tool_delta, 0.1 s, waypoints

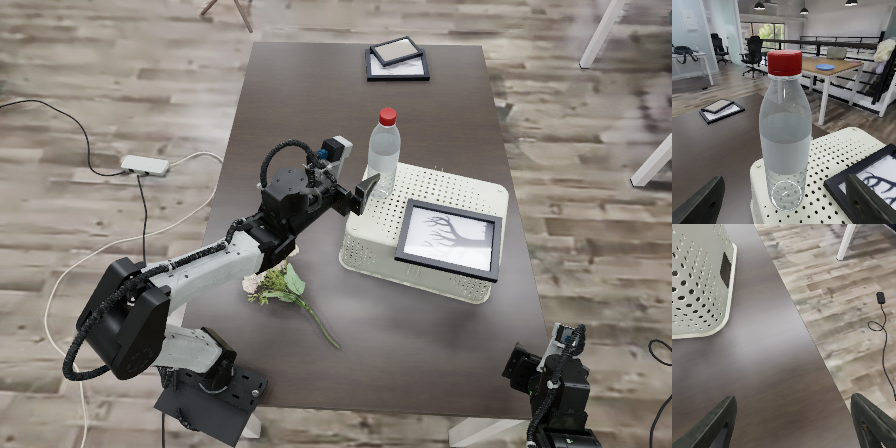R 384 838 244, 31 59 75, 93 0 -38, 80. L 32 630 546, 68 5 73, 74 0 -68, 89. Camera 929, -1 84 55, 100 1 0

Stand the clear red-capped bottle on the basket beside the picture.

R500501500500501499499 L492501503500498500501
